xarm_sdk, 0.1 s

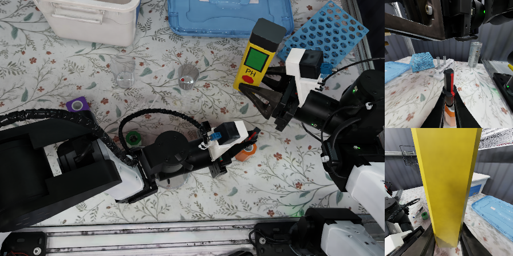R 265 -165 208, 50 86 -9, 86 -51 -4, 35. L 193 -185 99, 29 -96 -3, -96 -29 -2, 14. Camera -1 3 694, 34 -12 -93, -4 -99 11
right.set_servo_cartesian([265.3, -164.9, 208.4, -158.1, -84.5, 37.8])
right.set_gripper_position(318)
left.set_servo_cartesian([193.1, -184.5, 99.2, -149.1, -87.7, -104.3])
left.set_gripper_position(127)

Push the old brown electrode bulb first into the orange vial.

right.set_gripper_position(0)
left.set_servo_cartesian([188.6, -194.3, 92.8, -169.0, -87.1, -83.8])
left.set_gripper_position(0)
